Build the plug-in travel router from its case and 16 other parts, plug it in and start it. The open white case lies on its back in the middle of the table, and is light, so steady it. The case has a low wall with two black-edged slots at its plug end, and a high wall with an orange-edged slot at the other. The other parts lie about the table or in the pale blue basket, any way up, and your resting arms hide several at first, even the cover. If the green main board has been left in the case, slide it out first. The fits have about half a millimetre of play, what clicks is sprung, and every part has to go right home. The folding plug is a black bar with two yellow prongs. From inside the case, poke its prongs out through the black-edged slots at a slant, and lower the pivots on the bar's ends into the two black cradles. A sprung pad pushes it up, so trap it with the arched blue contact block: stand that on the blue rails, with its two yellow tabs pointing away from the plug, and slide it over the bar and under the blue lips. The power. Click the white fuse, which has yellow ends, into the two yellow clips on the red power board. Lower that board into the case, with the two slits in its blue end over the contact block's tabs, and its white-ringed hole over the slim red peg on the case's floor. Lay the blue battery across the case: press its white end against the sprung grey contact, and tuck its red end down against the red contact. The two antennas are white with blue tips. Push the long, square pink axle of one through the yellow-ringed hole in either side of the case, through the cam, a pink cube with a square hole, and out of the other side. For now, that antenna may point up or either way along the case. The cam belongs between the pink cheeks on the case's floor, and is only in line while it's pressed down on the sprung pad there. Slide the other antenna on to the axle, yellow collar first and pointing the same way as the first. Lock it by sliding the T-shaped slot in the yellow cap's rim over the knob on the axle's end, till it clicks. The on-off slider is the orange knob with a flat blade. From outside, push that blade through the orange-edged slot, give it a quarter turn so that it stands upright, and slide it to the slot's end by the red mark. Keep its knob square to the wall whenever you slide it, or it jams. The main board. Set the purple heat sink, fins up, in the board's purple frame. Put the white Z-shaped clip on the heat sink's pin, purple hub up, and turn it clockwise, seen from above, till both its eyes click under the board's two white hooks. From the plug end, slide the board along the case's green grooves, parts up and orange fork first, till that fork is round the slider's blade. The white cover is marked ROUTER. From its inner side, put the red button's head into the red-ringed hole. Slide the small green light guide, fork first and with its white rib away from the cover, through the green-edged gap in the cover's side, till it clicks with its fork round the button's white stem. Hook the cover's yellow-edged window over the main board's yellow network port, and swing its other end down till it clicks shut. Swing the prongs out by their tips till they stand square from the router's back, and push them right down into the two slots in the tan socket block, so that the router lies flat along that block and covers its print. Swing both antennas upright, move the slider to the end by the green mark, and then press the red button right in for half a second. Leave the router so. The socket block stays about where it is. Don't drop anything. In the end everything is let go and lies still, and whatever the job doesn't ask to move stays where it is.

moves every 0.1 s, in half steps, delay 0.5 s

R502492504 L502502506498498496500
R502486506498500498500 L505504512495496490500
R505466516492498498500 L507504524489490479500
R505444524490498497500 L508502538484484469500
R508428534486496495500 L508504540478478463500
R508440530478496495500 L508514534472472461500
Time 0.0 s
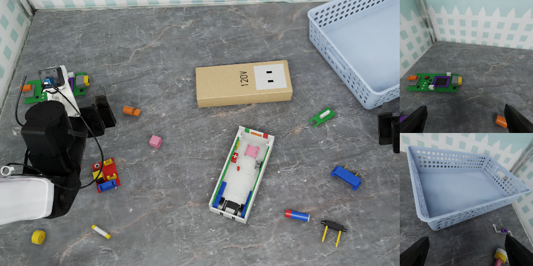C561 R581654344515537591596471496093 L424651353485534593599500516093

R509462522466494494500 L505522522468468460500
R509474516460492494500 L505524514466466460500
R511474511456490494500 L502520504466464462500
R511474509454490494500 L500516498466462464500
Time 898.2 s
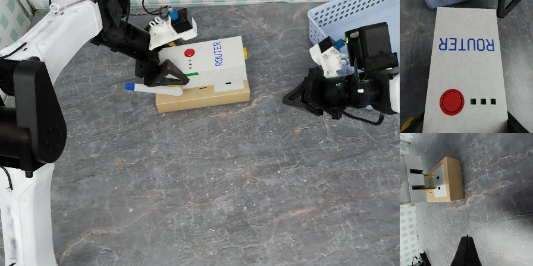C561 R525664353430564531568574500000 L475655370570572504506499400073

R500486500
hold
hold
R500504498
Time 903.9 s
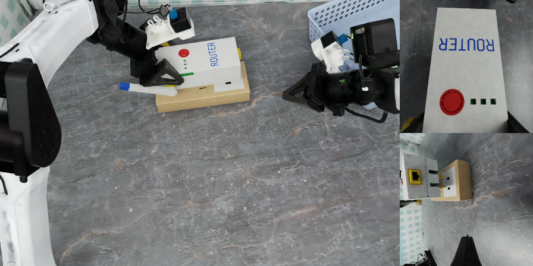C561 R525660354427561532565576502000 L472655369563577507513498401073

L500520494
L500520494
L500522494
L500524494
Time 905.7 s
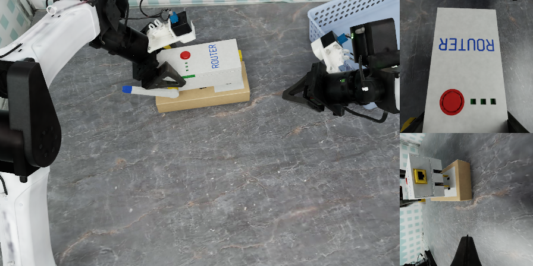C561 R525659354427561532565576502000 L473657370565576508512500401073

L496516494496500504490
L498514494
L498510496
L498508496
L498508496
L498508496
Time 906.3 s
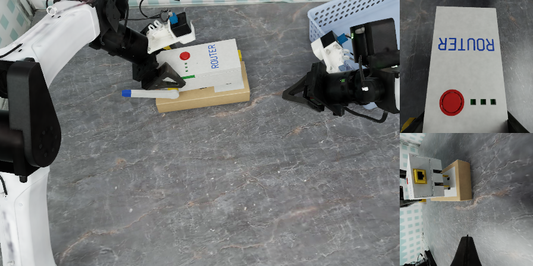C561 R525659354427561532565576502000 L473658370565576508512499401073

L498508496
L500508496
L500506496
L500506496
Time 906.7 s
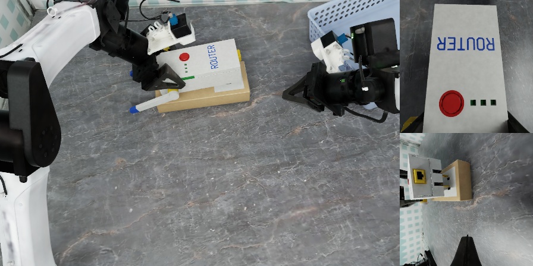C561 R525659354427561532565576502000 L473658370564576508513499401073

L500506496
L500506498
hold
L504498498
L504496500
L504496500
L504496500
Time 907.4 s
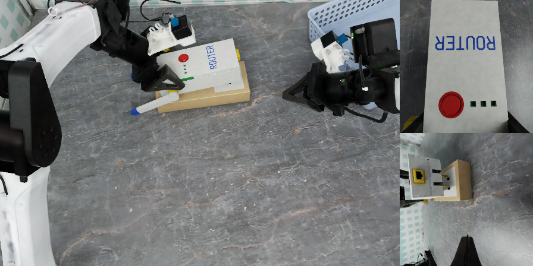C561 R525659354427561532565576502000 L472659369563577507513499401073

L504496500
L504496500
L502496500
L502494500
L502490500
L502484500
L502478500
L502478500
L502478500
L502476502502502500490
L502474506
L502472506504502504490
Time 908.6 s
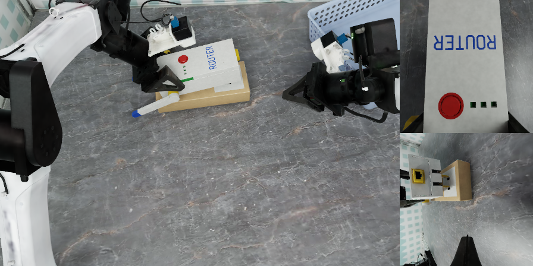C561 R525659354427561532565576502000 L472660369563578507513498401073

L504470508506502506490
L504468508506504508490
L504468506507504510490
L502468506507504510490
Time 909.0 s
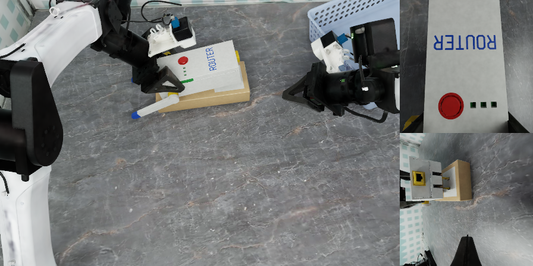C561 R525659354427561532565576502000 L472660368562578505513496401073

L502468504507504510490
L504466506506504506490
L504460504506504504490
L502462504506504502490
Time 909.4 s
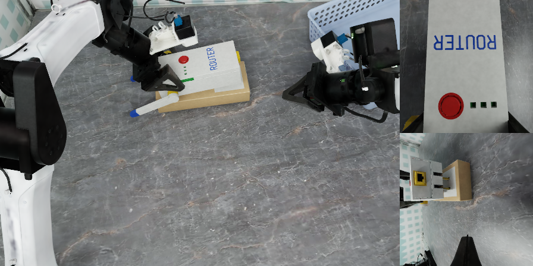C561 R525659354427561532565576502000 L472659368559581503512495401073

L502464504508504498490
L500466504508502496490
L500468506508502494490
L500468506508502494490
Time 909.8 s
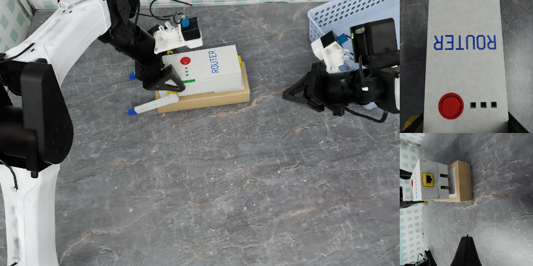C561 R525659354427561532565576502000 L472660368553585502511496401073

L502468506508502494490
L502468506508502494490
L502468506506502494490
L502468506508502494490
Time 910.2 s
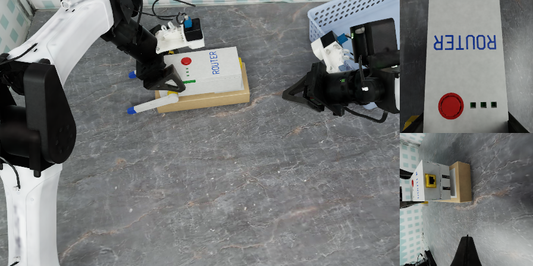C561 R525659354427561532565576502000 L473660368551586501510496401073

L500466506508500494490
L502466506508500494490
L502466506506500494490
L502466504506500494490
L504468504506500494490
L506470506508500494490
L506470504506500494490
L506470506506500494490
L506472506506500494490
L506474508508500494490
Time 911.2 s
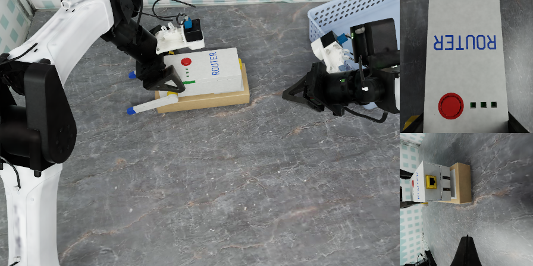C561 R525659354427561532565576502000 L472660368551586501509496401073

L507474512508500494490
L509476512508500494490
L507482512508500494490
L503500512
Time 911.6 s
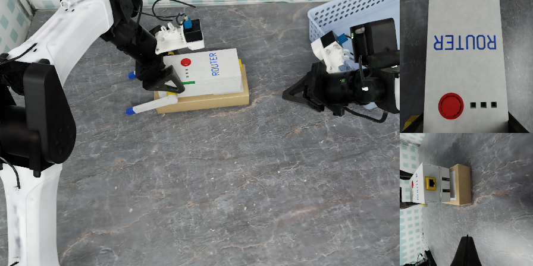C561 R525659354427561532565576502000 L472660367551586500509495401073

L499520510
L495528510500498506490
L492530508498498506490
L492530506498498506490
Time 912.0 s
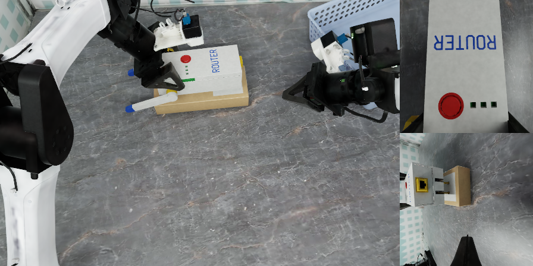C561 R525659354427561532565576502000 L473655367553585501508496400073

L492530502496498506490
L492528502496498506490
L492528498494498506490
L494526496494498506490
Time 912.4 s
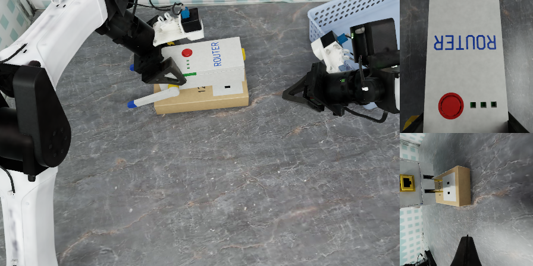C561 R525659354427561532565576502000 L474652368555583503508499400073

L496518496496498504490
L498508496
hold
hold
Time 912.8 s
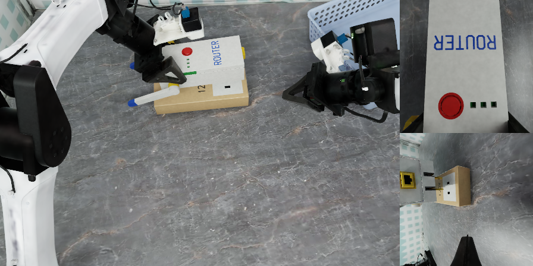C561 R525659354427561532565576502000 L474653369555583505508500400073

hold
hold
L502496498
L502496500
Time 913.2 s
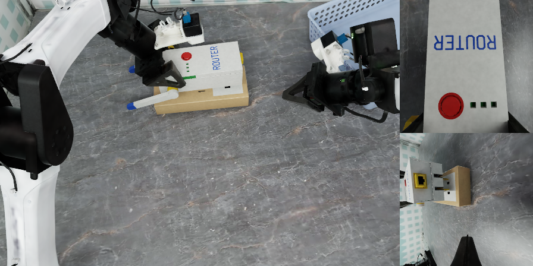C561 R525659354427561532565576502000 L473656369553585503508499400073

L502496498
L502496498
L500496500
L500496498
L500496498
L500496500
L500496500
L500496500
L500496498
L500496500
L500496500
hold
hold
L500496500
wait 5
L500494498
L500490498
L500488500
L500484500
L500482502
L502484506
L502486508
L502488508
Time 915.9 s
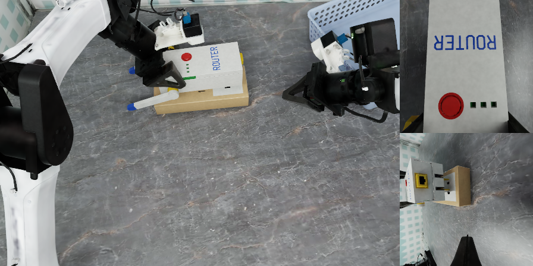C561 R525659354427561532565576502000 L473656368553585503509498400073

L502490508
L502490508
L502490508
L502490508
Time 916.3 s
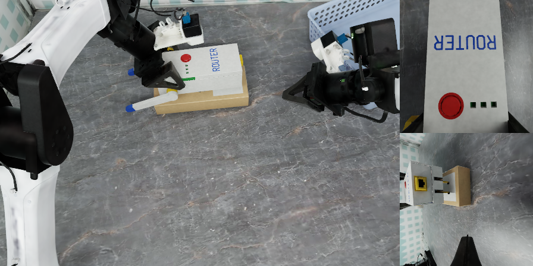C561 R525659354427561532565576502000 L473656367552585501509496400073

L502492506
L502494504
hold
hold
L496498502
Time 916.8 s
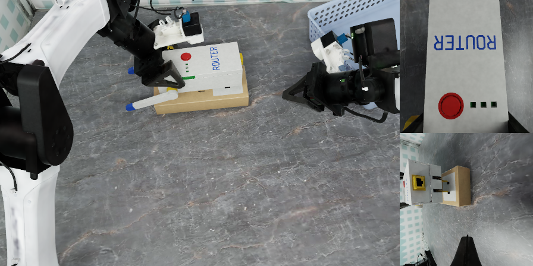C561 R525659354427561532565576502000 L473655368553585502509497400073

L492500500
L492502498
L490502495
L488504493
L487504491
L490504493
L492504494
L494506494
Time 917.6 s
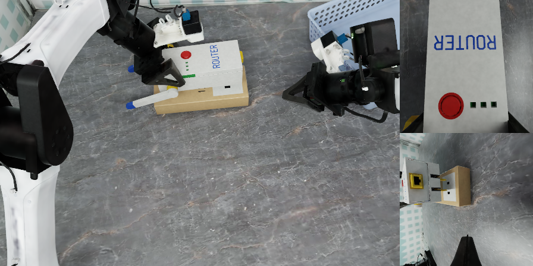C561 R525659354427561532565576502000 L473655368553585503509498400073

L494506492
L494504494
L496500498
hold
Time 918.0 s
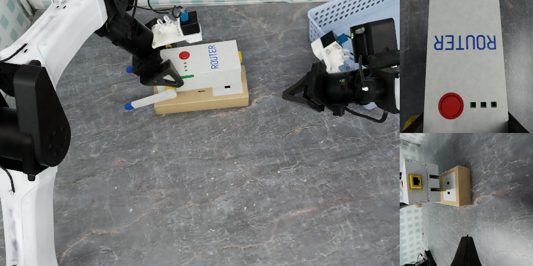C561 R525659354427561532565576502000 L472655368553585504509498400073

hold
hold
hold
hold
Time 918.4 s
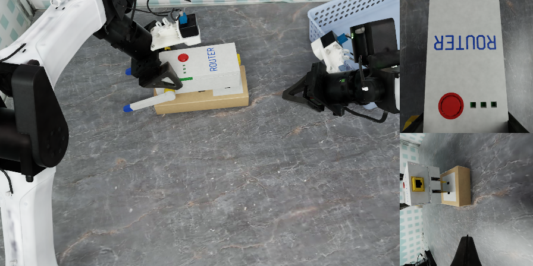C561 R525659354427561532565576502000 L472655367553585503509498400073

hold
L506502496
L510502493
L512504491
L510504493
L508502498
L508500500
L508500500
L508500498
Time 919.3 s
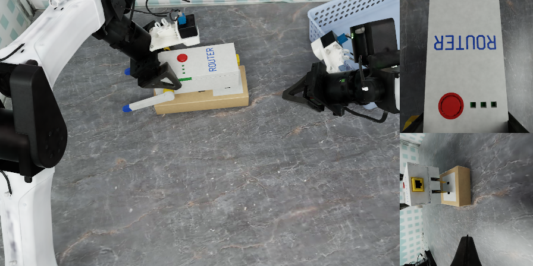C561 R525659354427561532565576502000 L471655367553585503509498400073

L508500498
L508500498
L506500500
hold
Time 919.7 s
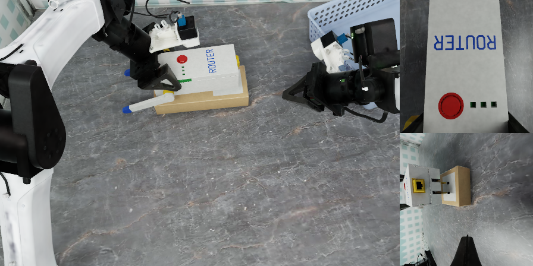C561 R525659354427561532565576502000 L471656366553585504509499400073

hold
hold
hold
hold
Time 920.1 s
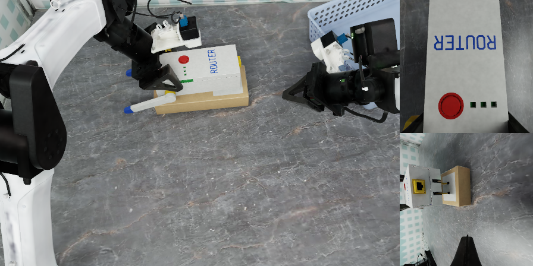C561 R525659354427561532565576502000 L472656366553585503509499400073

L500502502
L500502504
L500504504
L500504504
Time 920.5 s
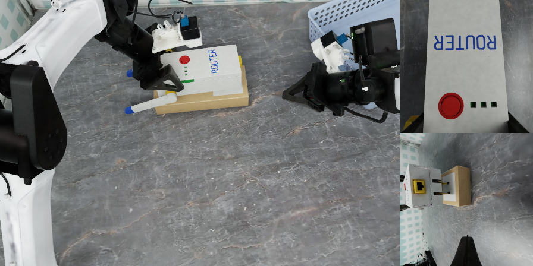C561 R525659354427561532565576502000 L472656366553585504509498400073

L500504504
L500504504
L500504504
L500504504
L500504502
L500504502
L500504502
L500504502
L500504502
L500506500
L500508498
L500508498
L500508498
L500508498
L500508498
L500508498
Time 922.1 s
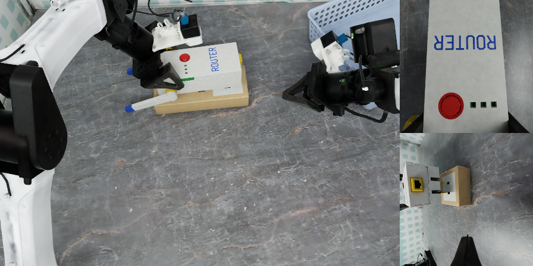C561 R525659354427561532565576502000 L473655367553585504509499400073

L498508498
L498508498
L498508498
L500508496
L500506496
L500506496
L498506494
L498506494
L500502496
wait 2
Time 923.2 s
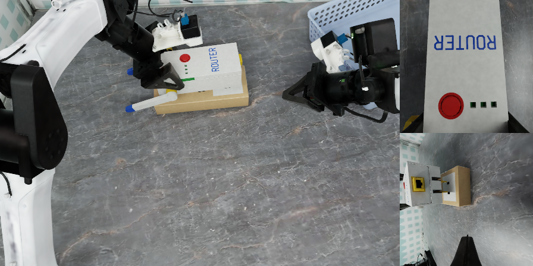C561 R525659354427561532565576502000 L473656367553585504509499400073

hold
hold
hold
hold
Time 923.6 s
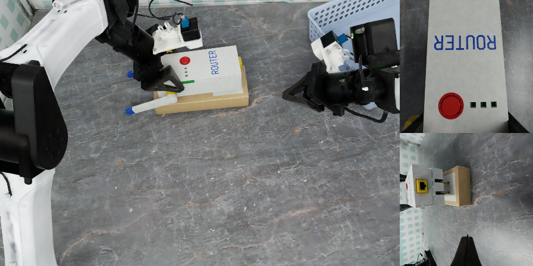C561 R525659354427561532565576502000 L472657366553585503509498400073

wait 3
L498498500
L498500500
L500504500
L500506500
L500508500
L500510500
L500510498
L500512498
L498512500
L498512500
L500510500
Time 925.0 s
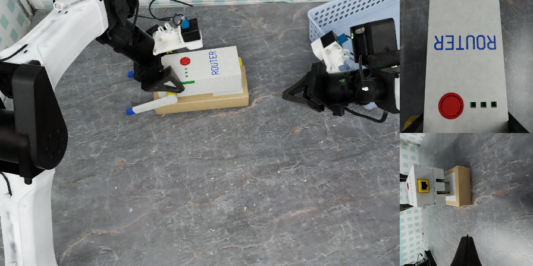C561 R525659354427561532565576502000 L472657366553585504509498400073

L500510500
L498510500
L500510500
L500510500
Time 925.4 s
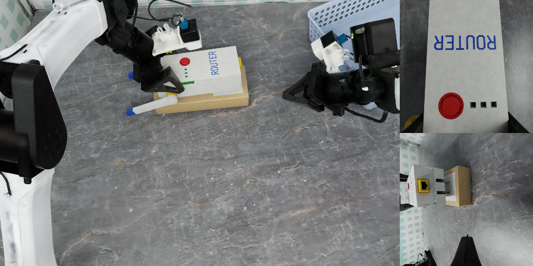C561 R525659354427561532565576502000 L472658366554584504509498400073

L498510500
L498510498
L498508498
L498508498
L498508498
L498508498
L498506498
L498506498
